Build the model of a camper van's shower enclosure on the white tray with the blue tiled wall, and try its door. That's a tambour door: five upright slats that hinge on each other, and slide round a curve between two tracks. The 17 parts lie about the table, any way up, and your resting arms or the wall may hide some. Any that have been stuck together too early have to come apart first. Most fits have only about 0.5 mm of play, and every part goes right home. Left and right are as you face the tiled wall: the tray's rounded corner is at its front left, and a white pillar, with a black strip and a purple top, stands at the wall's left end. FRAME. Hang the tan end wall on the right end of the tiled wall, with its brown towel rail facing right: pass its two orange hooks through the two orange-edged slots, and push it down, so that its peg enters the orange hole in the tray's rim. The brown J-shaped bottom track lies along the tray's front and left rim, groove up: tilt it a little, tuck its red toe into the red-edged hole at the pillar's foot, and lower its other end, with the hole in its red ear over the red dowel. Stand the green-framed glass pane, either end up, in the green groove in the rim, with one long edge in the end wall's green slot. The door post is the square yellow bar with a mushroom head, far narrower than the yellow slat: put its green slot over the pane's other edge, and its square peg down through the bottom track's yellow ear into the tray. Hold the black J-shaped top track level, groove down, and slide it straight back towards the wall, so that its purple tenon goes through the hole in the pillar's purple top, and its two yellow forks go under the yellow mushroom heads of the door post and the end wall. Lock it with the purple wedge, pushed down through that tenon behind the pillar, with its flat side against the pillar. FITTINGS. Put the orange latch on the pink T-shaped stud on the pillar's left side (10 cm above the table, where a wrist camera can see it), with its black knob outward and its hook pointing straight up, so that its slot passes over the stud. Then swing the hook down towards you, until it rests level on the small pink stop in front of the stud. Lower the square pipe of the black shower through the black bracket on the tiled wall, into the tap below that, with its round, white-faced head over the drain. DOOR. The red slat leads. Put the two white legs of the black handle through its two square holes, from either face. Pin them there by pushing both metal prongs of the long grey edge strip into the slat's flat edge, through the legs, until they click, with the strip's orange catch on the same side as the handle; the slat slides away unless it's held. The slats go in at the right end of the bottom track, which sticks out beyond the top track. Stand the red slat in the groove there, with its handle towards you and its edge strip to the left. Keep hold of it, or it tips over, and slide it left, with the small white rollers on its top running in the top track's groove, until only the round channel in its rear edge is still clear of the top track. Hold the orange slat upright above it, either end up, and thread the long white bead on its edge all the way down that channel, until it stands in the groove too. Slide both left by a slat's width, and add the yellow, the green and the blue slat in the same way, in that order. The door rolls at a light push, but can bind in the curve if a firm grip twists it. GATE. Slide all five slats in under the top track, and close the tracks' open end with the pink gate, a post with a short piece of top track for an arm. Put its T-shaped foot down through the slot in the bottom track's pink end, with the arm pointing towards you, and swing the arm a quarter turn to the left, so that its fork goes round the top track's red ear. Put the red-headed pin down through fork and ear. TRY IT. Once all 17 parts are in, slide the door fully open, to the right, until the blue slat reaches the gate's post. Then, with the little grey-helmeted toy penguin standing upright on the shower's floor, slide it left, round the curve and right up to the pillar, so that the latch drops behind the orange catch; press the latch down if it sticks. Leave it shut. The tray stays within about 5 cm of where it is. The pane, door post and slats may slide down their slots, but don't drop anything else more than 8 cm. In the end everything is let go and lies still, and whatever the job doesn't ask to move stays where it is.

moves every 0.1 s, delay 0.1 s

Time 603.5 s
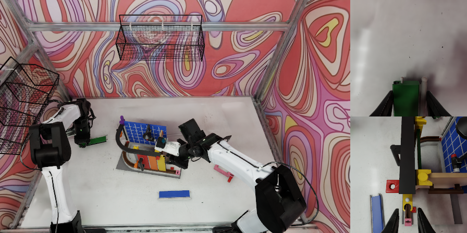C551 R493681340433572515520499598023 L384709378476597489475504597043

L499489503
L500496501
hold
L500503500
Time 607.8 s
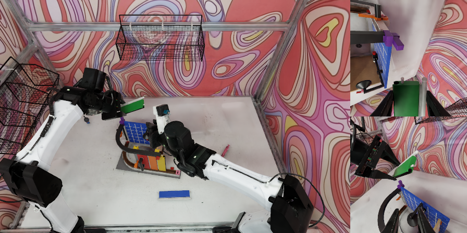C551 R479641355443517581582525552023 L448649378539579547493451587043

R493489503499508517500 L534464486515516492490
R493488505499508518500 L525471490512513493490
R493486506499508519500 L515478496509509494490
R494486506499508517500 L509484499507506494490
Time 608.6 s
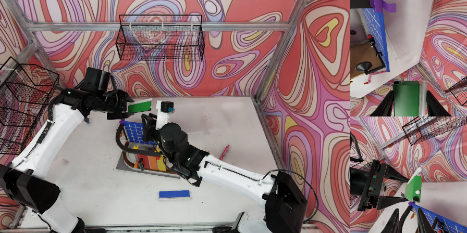C551 R476633357450502587576549542023 L456642374549572549502443582043

R497494511500505509500 L503489500504502497490
R497495511500505509500 L501494501503501498490
R498496510499505508500 L500498501
R499499508499504505500
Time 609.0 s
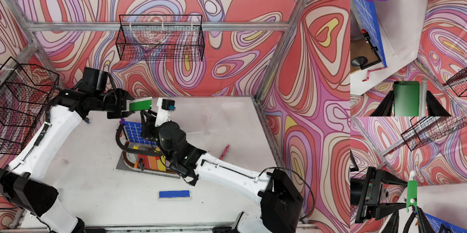C551 R475631359452499588574554540023 L458640374552569550502440580043

R499501506500503503500 L498501501
R499502505500502502500 L498501500
R498504504
R498505504
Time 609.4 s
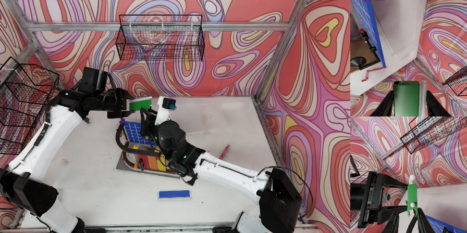C551 R475630359453498588573556540023 L457640374552569551501440580043

R498505504
R498505503
R499503502
hold
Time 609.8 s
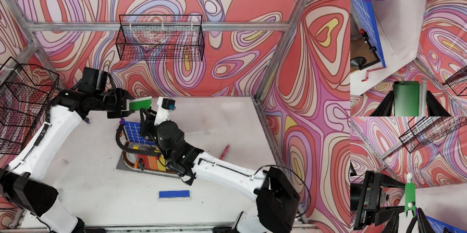C551 R475631360454498589573557539023 L457640374552569551501440580043

hold
hold
hold
hold
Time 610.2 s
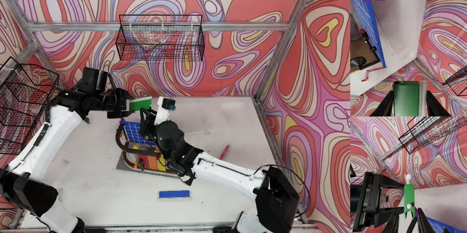C551 R475631360455498589573557538023 L457640374552569551501440580043

R497500505
R496499510500499501500
R494498511
R495498511
R495497510
R494497509
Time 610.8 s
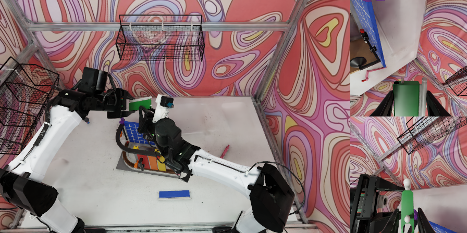C551 R473631363455498589573557538023 L457640374552569551501440580043

R495498507
R495499507
R495498507
R497498506
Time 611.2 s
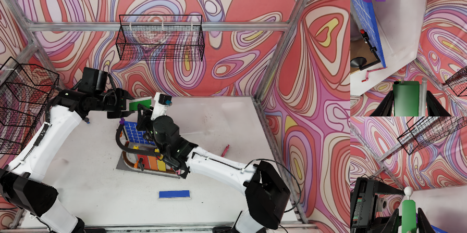C551 R471631366455497589572558538023 L457640374552569551501440580043

R498498503
hold
hold
hold
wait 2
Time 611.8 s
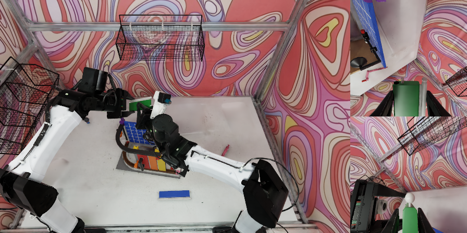C551 R471630366454497589572558539023 L457640374552569551501440580043

R500501501500499500477
R500501501500499500477
R499500499500499500490
R499500499500499500490
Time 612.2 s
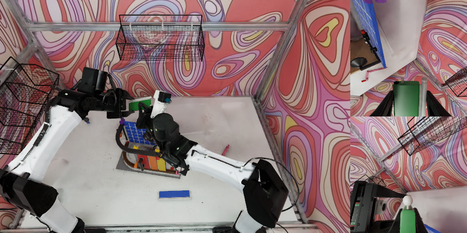C551 R471631367454497589572558539011 L457640374552569551501440580043

R499500499500499500490
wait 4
L501500500500501500514
L501500500500501500512
L501500500500501500511
hold
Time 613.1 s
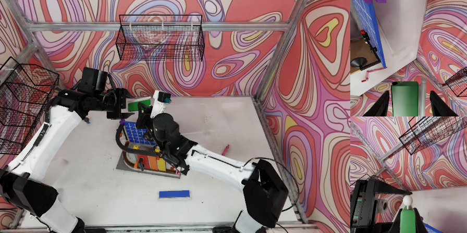C551 R471631366452497588571558540011 L457640374552569551501440580054

R502500501
R502500501
R502500501 L495494496
R502500501 L489488492500500500500
R502500501 L482479486
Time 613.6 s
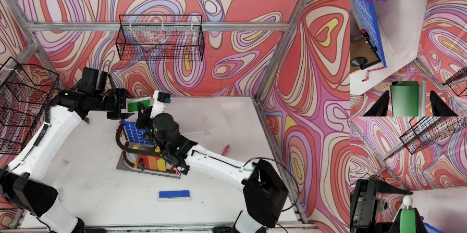C551 R470631366452497588571558540011 L456640374552570549502441581054

L477469481
L483473482
L490482486
L496494491
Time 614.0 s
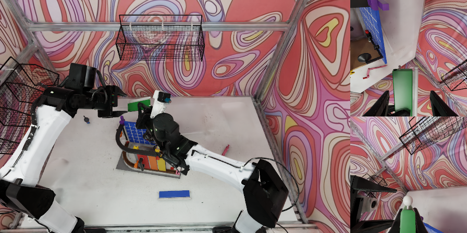C551 R471631366453497588571558540011 L451632370552568552500439580054

L498500496
L498499499
L498498500
L498498500
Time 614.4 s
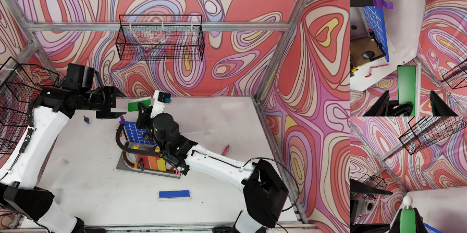C551 R471631367453497588571558540011 L451632369552569550501440580054

hold
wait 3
R501502499500499495490
R502503498500497490490
R503506495500494484490
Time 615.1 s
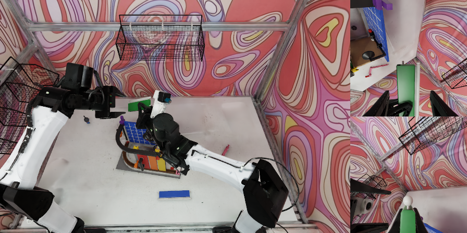C551 R471632367453499588573556539011 L451632369552569550501440580054

R505504493500492479490
R506500490501489477490
R506496487502487477490
R507496485502486477490
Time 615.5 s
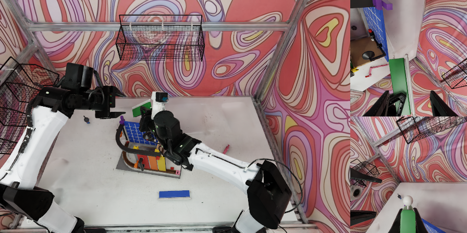C551 R473635366447512584580539545011 L451632369552569550501440580054

R507499484502485476490
R507502483501484476490 L507507490498505501500
R508503482501483476490 L514513479497510502500
R508503481501483478490 L520522469496515504500
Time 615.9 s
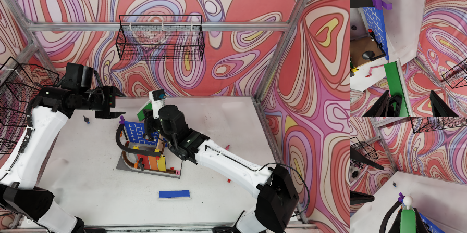C551 R476636364441525577581521555011 L452634367553570548505441581054

R509502480501483480490 L524527461495518504500
R507500481501485484490 L522522464496517503500
R508500481501484485490 L520520465496517503500
R509499480500484486490 L521522464496518503500
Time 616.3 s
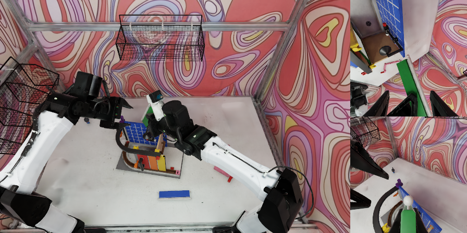C551 R478639361437535570576509564011 L457640359557573537518445581054

R509497482500485488490 L518521467496516503500
R510497479500484488490 L520523464496518503500
R511498477500483488490 L519522463496518502500
R510497478500484489490 L517520466496516502500
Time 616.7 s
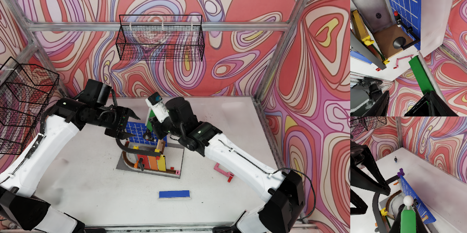C551 R481641357434545560567500574011 L464648350560577522535450579054

R511498477500483489490 L517521463496518501500
R512498475499481489490 L518522462496519501500
R511499477499483491490 L515520465497517501500
R514500473498481491490 L510512475498512500500
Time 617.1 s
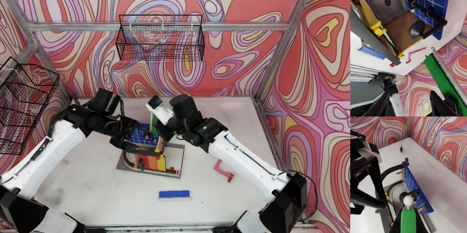C551 R484641354432553551558495581011 L469654342562578510547453575054

R515502469497478490490 L504505485499506500500
R518504464496475490490 L501501490499503500500
R520504461495474490490 L500501491
R518510461493475492490 L500501491
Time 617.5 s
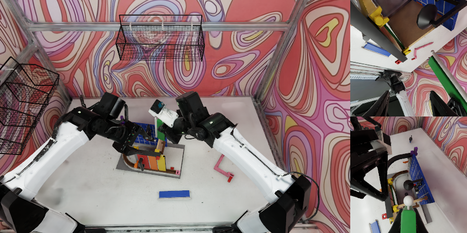C551 R490644349430562536540492591011 L470654340562578507550453572054

R515511463493477494490 L501501491
R512511467493480496490 L500502492
R508507473494485498490 L499502494
R504507478495489500490 L500503496
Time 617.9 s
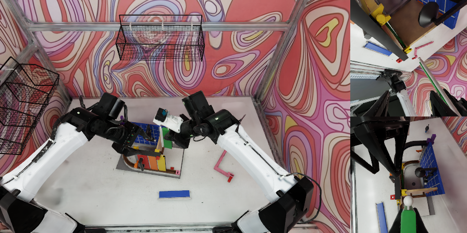C551 R494647344430568523526495596011 L470654339562578506551453572054

R502508482496491501490 L500502498
R502510484496493501490
R502509486496494501490
R501506488497495502490
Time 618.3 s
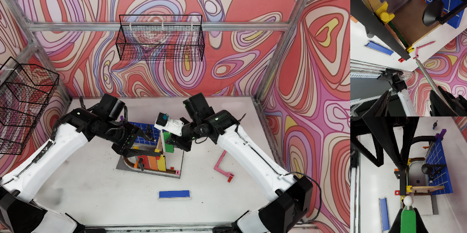C551 R495651342430569519522497597011 L470655338562578506551454573054

R500504489498496503490
R500505490498496503490
R500502490499497503490
R499498491499497503490
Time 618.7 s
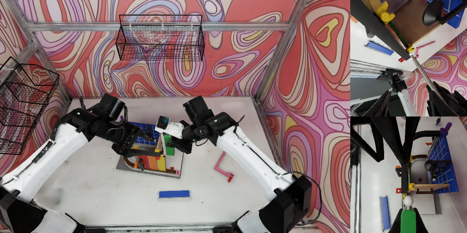C551 R495653342430570517522498598011 L470655338562578506551454573054

R499496491499497503490
R499495491499497503490
R499496491499497503490
R499496491499497503490
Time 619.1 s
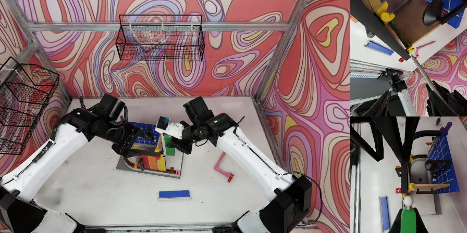C551 R495653341430569517522497598011 L470655338562578506551454573054

R499497492499497502490
R499498495499498502490
R500500497
R500502498
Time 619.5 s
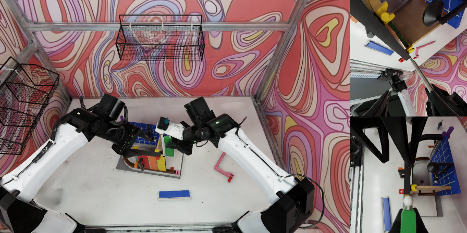C551 R495652340428567515519498598011 L470655338562578506551454573054

hold
hold
hold
hold
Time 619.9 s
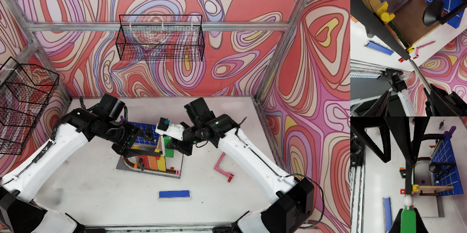C551 R495652339428567515519499598011 L470655338562578506551454573054

R500500499500500499509
R499500498
R499500498
R499500498
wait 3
R500501499
R500501498
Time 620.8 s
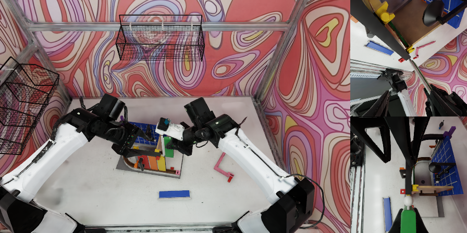C551 R495652339428567515520498598011 L470655338562578506551454573054

R500501498
R499501498
R500502499
R499503499
